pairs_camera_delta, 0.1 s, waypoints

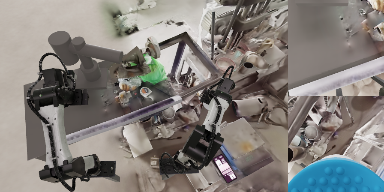R 379 31 918, 24 9 97, 86 45 -26, 78. L -310 8 767, 1 2 100, 100 -4 -1, 94. Camera 967, -1 -50 -86

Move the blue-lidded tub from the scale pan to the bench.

R: position x=-22 y=-2 z=+15 rotation rx=-1.4 ry=-1.2 rz=-1.4 grip=-6 | L: position x=+0 y=+0 z=+0
